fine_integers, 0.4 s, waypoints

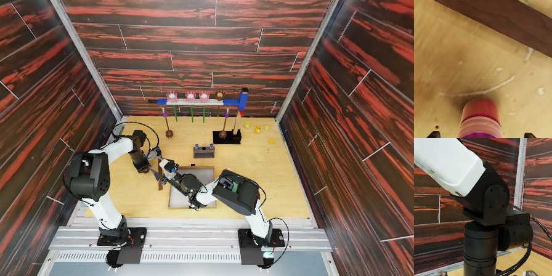R 249 163 229, 52 80 29, 82 -56 7, 55. L 328 282 41, 2 0 -100, -82 -57 -2, 59. Camera -112 -47 859, 63 -2 -78, 0 -100 2
24895,16295,22908,-13261,-7788,-18603,5473,32832,28216,4139,-27754,14542,-309,5889

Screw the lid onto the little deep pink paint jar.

24895,16294,22912,-13268,-7791,-18608,5597,31802,29136,11886,-27708,14533,-466,5969
